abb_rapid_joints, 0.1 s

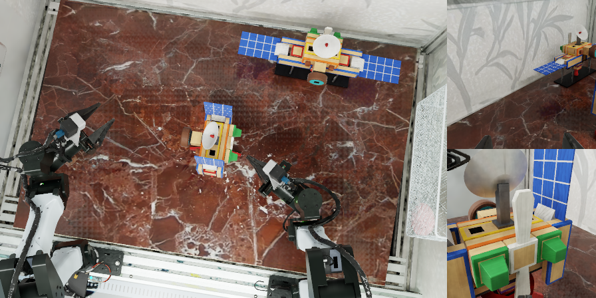R joints 14 94 20 75 -44 0, 317 -102 169, 52 85 1, 85 -52 1, 0. L joints 16 73 31 40 55 5, 359 267 249, 78 -63 -1, -63 -78 -6, 46. Camera 126 -62 1361, 17 3 -98, 15 -99 0
T_ROB_R: MoveAbsJ [14.2,94.4,19.7,74.9,-44.3,-0.5], vmax, fine, tool0;
T_ROB_R: g_MoveTo 0.0;
T_ROB_L: MoveAbsJ [16.3,73.3,30.8,40.4,55.4,5.2], vmax, fine, tool0;
T_ROB_L: g_MoveTo 46.3;

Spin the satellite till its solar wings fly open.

T_ROB_L: MoveAbsJ [16.3,73.3,30.8,40.5,55.4,5.0], vmax, fine, tool0;
T_ROB_L: g_MoveTo 47.6;
